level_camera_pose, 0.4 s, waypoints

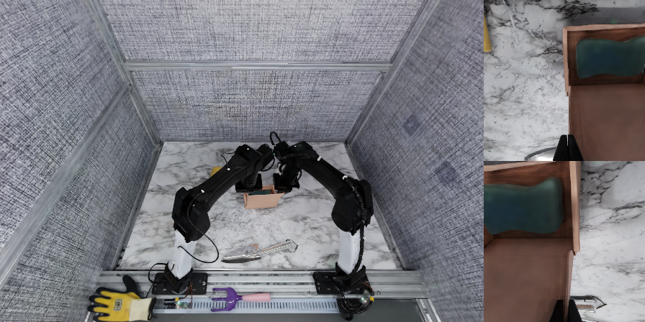R 163 757 441, -17 98 -13, 98 18 0, 4. L 21 716 431, -4 99 13, 100 3 6, 1. Camera 881, 0 77 64, 100 0 0
R541689360483598487598518500004 L505679358496599513600503506001

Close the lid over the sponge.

R540689360486598486598516512003 L505679357497599513600502505000
